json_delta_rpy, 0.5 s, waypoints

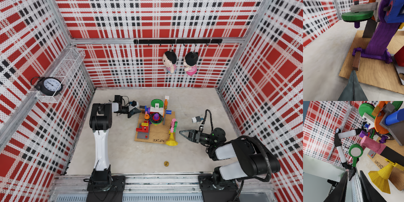R 223 -118 174, 27 96 1, 45 -12 -88, 29. L 476 144 35, 13 -92 -36, -99 -11 -10, 0. Camera -126 56 880, 64 0 -77, -1 -100 0

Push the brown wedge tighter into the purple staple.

{"right": {"position": {"x": 0.0, "y": 0.0, "z": -0.1}, "rotation": {"roll": 0.0, "pitch": -0.1, "yaw": 0.0}, "grip": 0.32}, "left": {"position": {"x": -5.5, "y": -11.7, "z": -1.0}, "rotation": {"roll": -1.1, "pitch": 0.4, "yaw": -1.4}}}
